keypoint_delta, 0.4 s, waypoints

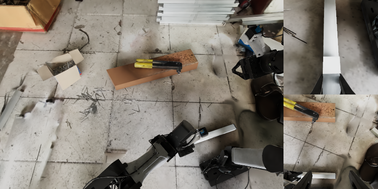R 352 505 344, -17 88 44, 94 2 34, 63. L 217 787 145, 64 75 17, 31 -4 -95, 24. Camera 814, 0 90 43, 100 0 0

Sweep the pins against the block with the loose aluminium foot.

R500500500496500498504500501 L486522548489503530502501483
